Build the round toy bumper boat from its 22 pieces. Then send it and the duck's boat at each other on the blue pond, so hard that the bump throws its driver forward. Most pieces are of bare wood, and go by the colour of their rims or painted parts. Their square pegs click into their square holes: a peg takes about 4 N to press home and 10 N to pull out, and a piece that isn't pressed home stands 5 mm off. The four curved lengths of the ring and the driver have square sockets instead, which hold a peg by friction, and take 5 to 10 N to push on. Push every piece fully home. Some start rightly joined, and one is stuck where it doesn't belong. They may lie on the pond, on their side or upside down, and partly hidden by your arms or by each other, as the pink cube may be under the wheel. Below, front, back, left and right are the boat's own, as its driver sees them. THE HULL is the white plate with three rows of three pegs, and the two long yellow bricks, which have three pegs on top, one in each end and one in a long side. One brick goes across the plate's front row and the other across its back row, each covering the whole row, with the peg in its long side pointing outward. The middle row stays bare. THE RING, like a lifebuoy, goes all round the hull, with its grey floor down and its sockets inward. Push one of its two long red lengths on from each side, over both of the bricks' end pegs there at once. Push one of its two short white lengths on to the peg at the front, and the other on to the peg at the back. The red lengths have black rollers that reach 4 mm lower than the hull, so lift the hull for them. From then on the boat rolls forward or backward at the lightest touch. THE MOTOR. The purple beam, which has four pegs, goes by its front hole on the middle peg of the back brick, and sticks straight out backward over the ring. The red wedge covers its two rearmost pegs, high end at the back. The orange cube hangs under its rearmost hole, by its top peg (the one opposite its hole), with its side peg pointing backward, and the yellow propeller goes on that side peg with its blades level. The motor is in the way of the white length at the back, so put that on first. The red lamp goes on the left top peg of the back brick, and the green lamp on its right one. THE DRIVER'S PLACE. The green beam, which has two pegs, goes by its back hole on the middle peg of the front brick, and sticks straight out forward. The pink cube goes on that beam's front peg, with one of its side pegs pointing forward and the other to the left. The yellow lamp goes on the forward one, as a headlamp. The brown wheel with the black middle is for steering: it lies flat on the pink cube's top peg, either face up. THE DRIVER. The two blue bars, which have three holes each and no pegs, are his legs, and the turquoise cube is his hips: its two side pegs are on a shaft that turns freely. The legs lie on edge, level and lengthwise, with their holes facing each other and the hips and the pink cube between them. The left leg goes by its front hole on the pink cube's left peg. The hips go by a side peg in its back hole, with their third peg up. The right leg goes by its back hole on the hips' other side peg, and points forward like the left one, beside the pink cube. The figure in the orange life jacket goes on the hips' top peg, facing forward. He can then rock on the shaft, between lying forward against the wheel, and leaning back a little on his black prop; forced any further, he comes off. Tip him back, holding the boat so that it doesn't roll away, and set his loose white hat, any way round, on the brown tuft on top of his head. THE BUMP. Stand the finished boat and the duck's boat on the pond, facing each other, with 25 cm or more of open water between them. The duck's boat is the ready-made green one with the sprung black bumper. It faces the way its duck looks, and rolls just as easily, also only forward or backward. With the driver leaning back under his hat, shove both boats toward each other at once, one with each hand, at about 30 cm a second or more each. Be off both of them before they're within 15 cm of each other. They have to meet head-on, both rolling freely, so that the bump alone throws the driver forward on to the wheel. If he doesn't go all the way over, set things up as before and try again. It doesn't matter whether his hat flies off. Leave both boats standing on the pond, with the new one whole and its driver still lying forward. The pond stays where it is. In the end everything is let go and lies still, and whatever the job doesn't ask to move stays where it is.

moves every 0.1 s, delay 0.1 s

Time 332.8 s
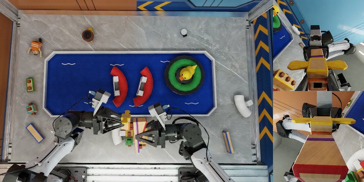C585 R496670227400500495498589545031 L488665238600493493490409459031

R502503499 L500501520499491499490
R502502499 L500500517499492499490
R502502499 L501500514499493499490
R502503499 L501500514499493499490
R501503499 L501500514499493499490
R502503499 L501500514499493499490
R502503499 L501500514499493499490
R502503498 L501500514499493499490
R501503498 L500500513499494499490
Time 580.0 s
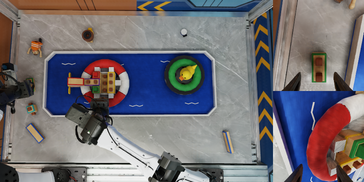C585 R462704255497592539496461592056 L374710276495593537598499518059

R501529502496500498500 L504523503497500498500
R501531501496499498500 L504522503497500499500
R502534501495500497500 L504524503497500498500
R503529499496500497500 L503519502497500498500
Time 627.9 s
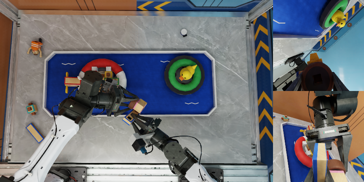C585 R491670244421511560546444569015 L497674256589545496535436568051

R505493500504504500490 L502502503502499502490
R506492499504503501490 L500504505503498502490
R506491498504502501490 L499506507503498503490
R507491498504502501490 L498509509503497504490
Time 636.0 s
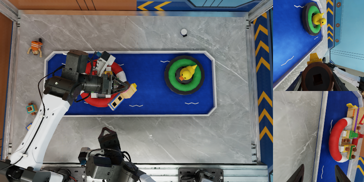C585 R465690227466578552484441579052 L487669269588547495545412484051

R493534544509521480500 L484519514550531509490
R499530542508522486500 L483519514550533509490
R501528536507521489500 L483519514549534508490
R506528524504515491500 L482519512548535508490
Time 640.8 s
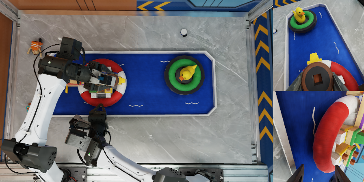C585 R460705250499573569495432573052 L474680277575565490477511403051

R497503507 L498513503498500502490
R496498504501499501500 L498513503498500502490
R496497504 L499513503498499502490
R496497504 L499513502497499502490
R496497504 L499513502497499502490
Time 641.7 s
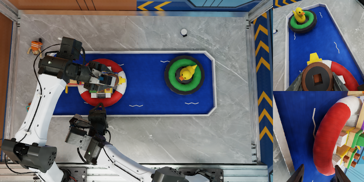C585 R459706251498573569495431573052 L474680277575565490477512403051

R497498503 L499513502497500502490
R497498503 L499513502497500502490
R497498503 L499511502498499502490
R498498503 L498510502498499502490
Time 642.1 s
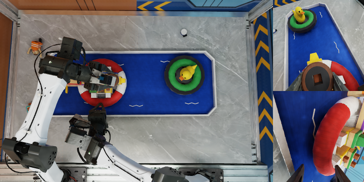C585 R459706251498573569495431573052 L474681277575565490477511403051

R497498503 L498509502
R498498503 L499508501
R498498503 L499508501
R498498503 L499508501
R498498503 L499508501
R498498503 L499508501
R498498503 L499508501
R498498503 L499508501
R498498503 L499508501
R498498503 L499507501
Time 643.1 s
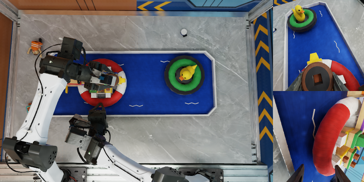C585 R459706251498573569495431572052 L474682277575566490477510403051

R498498502 L499504500
R499499502
hold
hold
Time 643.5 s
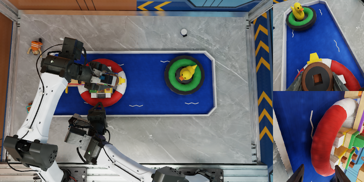C585 R458705252497572569495431572052 L473683277574566489478509403051

hold
R501508505
R502514509499500499500
R503515510
R503517510
R502514508
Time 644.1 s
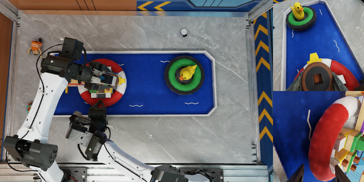C585 R459708255498572569496431572052 L473683277574566489478509403051

R500511505
R500510504
R501511504
R501511505
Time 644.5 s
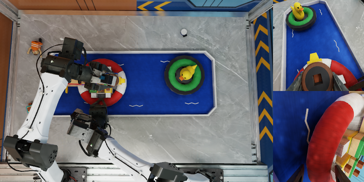C585 R459709257497572569496431572052 L473683277574566489478509403051

R500506502
R499501499501500499500
R499499497
R498499497
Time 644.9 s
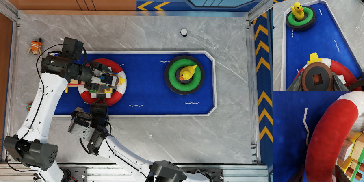C585 R459710258498573569496431572052 L473683277574566489478509403051

R499499498
hold
hold
R500499499
R500499499
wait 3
R500499499501500500460
R500499500501501500460
R501499500501501500461
R500498500501501500461
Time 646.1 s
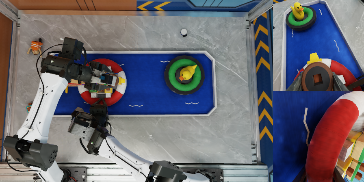C585 R459711258498573569495431572039 L473683277574566489478509403051

R501499500501501500461
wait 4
L499502501
L498505501499499501490
L497508502
L497510502
L496511503499498501490
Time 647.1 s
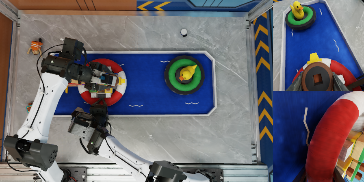C585 R459711258498572569496431572039 L473684277574566489478508403051

L496510504
L496509504
L497508504
L497509503
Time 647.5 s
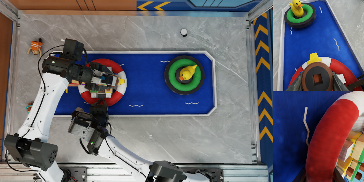C585 R459711258498572569496431572039 L473686277574567489479508403051

L497508503
L497508503500499501490
L496511503499499502490
L495513503499499503490
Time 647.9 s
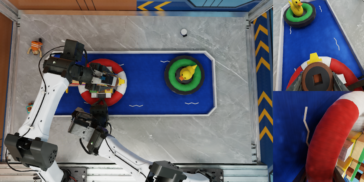C585 R459711258498572569496431572039 L473687277574567489479507403051

L495515503499499503490
R499499500 L497513503
R498498500 L500511504500500502490
R498498500 L501509505501500501490
R497498500500499501490 L503508506
R497498500 L504507507502501500490
R496498499 L506507508
R495498499500498501490 L506507509503501500490
R494497499 L507506510504501500490
R493497498500498502490 L506506510503501500490
R492497498500497502490 L506507509
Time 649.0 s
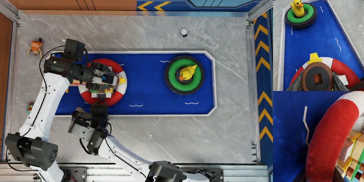C585 R459711258499572569496431572039 L474687278574566490479509403051

R492497498500497502490 L503507509
R492497498500497502490 L499505508
R492497498500497502490 L499503507503500500490
R492497498500497502490 L500502507503500500490
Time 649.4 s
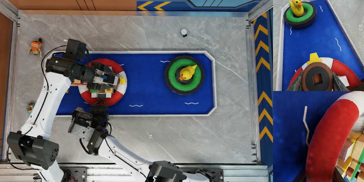C585 R459711258498572569496431572039 L474688278574567489479507403051

R492497498500497502490 L501502507503501500490
R492497498500498502490 L501502507503501500490
R493497498500498502490 L501502507503501500490
R493497498500498502490 L501502507504501500490
R493497498500498502490 L501502507504500500490
R493497498500498502490 L501502507504500500490
R493497498500498502490 L501503507503501500490
R493497498500498502490 L500503507503501500490
R493497498500498502490 L500503507503501500490
R494498499 L501502507503501500490
R495498499 L502503507504501500490
R496498499 L502503507504501500490
R496498499 L503503507504501500490
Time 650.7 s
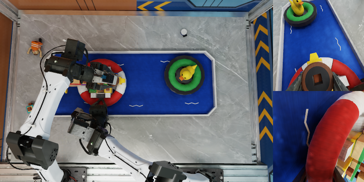C585 R459710258498572569495431572039 L473688278574567489479507402051

R496498499 L503503507504501500490
R496498499 L503503507504501500490
R496498499 L503503507504501500490
R496498499 L503503507504501500490
R496498499 L503503507504501500490
R496498499 L502503507504501500490
R496498499 L502502507504501500490
R496498499 L503502507504501500490
R497498499 L501505506502501501490
R497498499 L500508505501501503490
R497498499 L500511504499501504490
R497499499 L499513502498500505490
R498499499 L498516501497500506490
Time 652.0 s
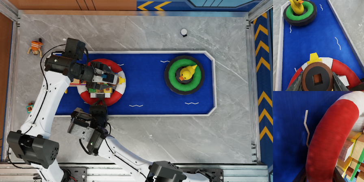C585 R458710258497572569495431572039 L473688278573568488479505402051

R498498499 L496518500496500507490
R498498499 L496520499495500508490
R499498499 L496522499494500508490
L495525499494501509490
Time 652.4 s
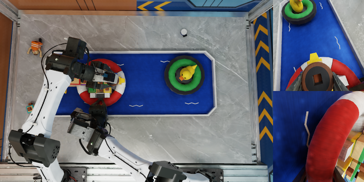C585 R458710258497572569495431572039 L473689278571569487479503402051

R499498499 L494527499494501510490
L493530498494501510490
L493532498494501511490
R499498499 L492535498494501512490
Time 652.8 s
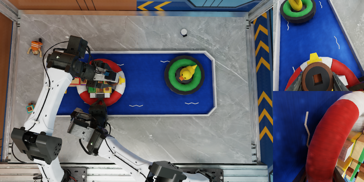C585 R458710258496572569495431572039 L473689279569570485479500402051

L492536498494501512490
L490536497494501512490
L489538496494501512490
L488541496494501513490
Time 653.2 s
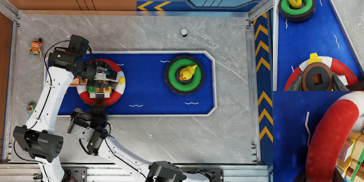C585 R458710258496572569495431572039 L473690279568572484480497402051

L487543496494501513490
L486546495494502514490
L485548495493502515490
L484551494493502516490
L482554494493502517490
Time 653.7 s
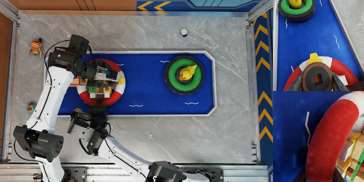C585 R458710258496572569495431572039 L473690279568572484480497402051

L481556493492502518490
L500500500500500500490
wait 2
L499503500
L499503500
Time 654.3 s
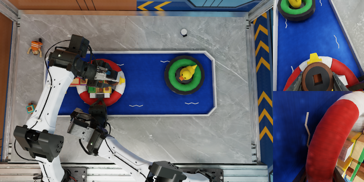C585 R458710258496572569495431572039 L473690279568572484479497402051

L499503500
R507504503499501498490 L500496498499500500490
R513508507499503496490 L501490495499500498490
R517510509499503494490 L501486494498500497490
R521513510499504493490 L502482492498500496490
R521513510499504493514 L502482492498500496523
R521513510499504493510 L502483493498500496523
R521513510499504493509 L502483493498500496521
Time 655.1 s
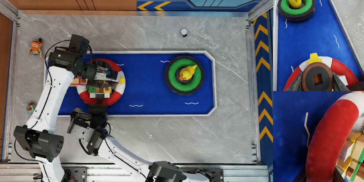C585 R457710258496572569497430572045 L473690279568572484479497402061

R523515509499503491500 L502483492498500496500
R522516507498502490500 L501484491497500496500
R521516505498502490500 L501485491497500496500
R521516505498502490500 L501485490497500496500
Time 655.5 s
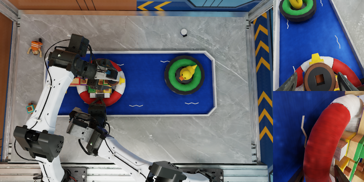C585 R457709258495571570498430571049 L474689279568572485479499402072

R520508496498502490500 L492480493496499497500
R520500487498501491500 L483476495496499498500
R516483484498501494500 L468468497493493501500
R511466483498500498500 L454468496489487505500
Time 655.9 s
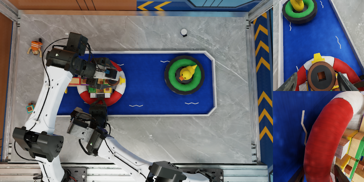C585 R459709257498572570498430571049 L472683282569572488480504402072

R515447498496502505500 L436481492479476511484
R521437516493504512500 L425491487472467517484
R530441532487505523500 L419497483468460520491
R540451544482506530500 L416495480469456521500
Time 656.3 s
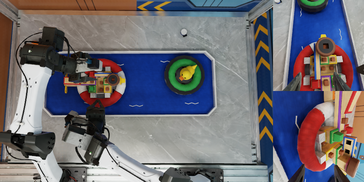C585 R459689258488572569509432573049 L451682285562578495508488401057

R546468545480503537500 L417493474470453521500
R543482539479498542500 L417493470470451521500
R539493528482492544500 L419497466470450521500
R533492522486488547500 L421503463470450520500
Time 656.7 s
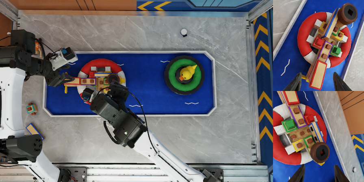C585 R478678275466573559541454579049 L426682283546589501554473421057

R531490511492485546500 L422509459471449520500
R531485504496483545500 L423510458473449520500
R532485492501481541500 L425511455474449520500
R534485484505480538500 L427511454476449521500
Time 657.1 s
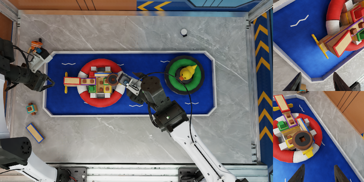C585 R494678279436557552551481584049 L403689274530595495589471465057

R537490472509479534500 L432516449475450521500
R538493463511478531500 L436520446474452521500
R537496453513478526500 L447518449477458519500
R535497446515478523500 L456515452480463517500
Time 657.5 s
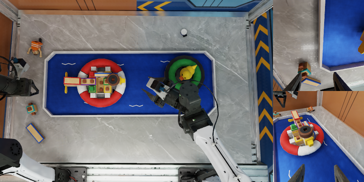C585 R509680272417533546546492589049 L383698263516597484598486514057

R528497443515480518500 L472511462486474513500
R522497444515482515500 L484507471491483510500
R514496452513484511500 L495500480494491506500
R510497460511487508500 L500493486496496503500
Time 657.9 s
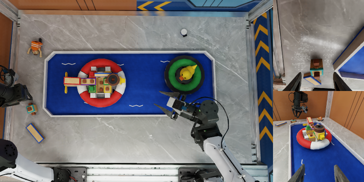C585 R517681258408514537536489593049 L377705257511597478594497535057

R505498473507490505500 L501487488497497501500
R502501483504493502500 L502487486496498501500
R502503489502495501500 L502486486496498500500
R502506491499497500500 L502486486496498500500
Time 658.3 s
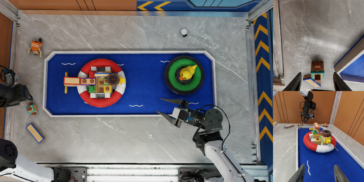C585 R518678253406508532531483594049 L376705257510597478593498536057

R503508491499497500500 L502486486496498500500
R503509491498498499500 L502486486496498500500
R503509491497498499500 L502486486496498500500
R503510491497498499500 L502486486496498500500
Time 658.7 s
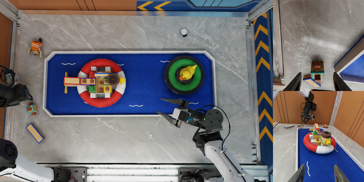C585 R518678253406507532531482594049 L376705257510597478593498536057

R504511492497498499500 L502487486496499500500
R504512492496498499500 L502488488497499500500
R503512492496498499500 L502492491
R503512492496498499500 L501496493
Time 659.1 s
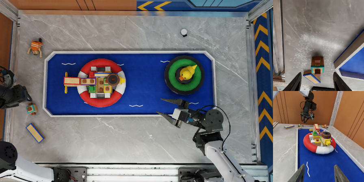C585 R518677253406507532531482593049 L377702255510597477593499537057

R503512492496498499500 L501498494
R503512492496498499500 L501498494
R503512492496498499500 L501498494
R503511492497498499500 L501498494
R503511492497498499500 L501498494
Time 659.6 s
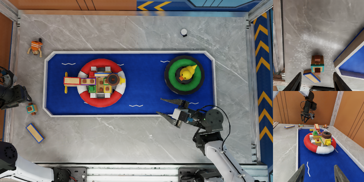C585 R518677253405507532530482594049 L377702255510597477593499537057

R503511493497498499500 L501498494
R503511493497499499500 L501498494
R503511493497499499500 L501498494
R504512493497499499500 L501499495
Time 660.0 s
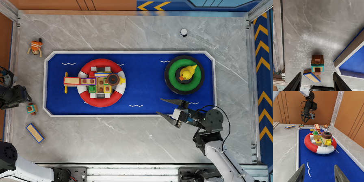C585 R518677253405507531530482594049 L377702255510597477593499537057

R503511494497499499500 L501499496
R503511494497499499500 L501499496
R503511494497499499500 L501499496
R503511494497499499500 L501499496
R503511494497499499500 L501499496
R503509495497499499500 L501499496
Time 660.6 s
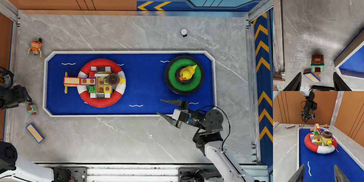C585 R518678252405507531530483594049 L377702255510597476593499537057

R502507496 L500499496
R501504498 L500499497
R501503498 L500499498
R501503499 L500499498
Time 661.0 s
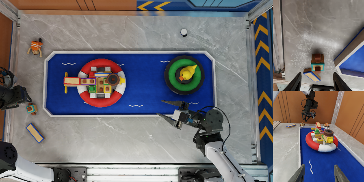C585 R518680251405508531529484594049 L377702254511596475593499537057

R501502499
R501502499
R500502499 L500507496500499500500
R500502499 L500515494501497499500
R500502499 L500515495501497500500
